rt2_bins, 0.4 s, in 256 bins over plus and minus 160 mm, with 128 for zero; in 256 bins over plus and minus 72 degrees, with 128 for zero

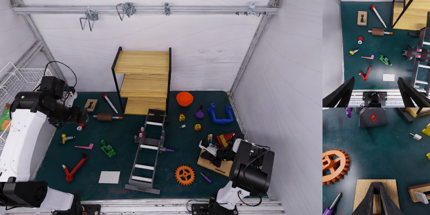R 256 -294 30, 29 65 -70, 91 -42 -1, 13. L 303 298 295, 42 0 -91, -1 -100 0, 92. Camera -139 -67 873, 66 0 -75, -1 -100 0

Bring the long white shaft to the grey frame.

0 127 128 127 128 128 128 132 128 128 128 128 128 128 0
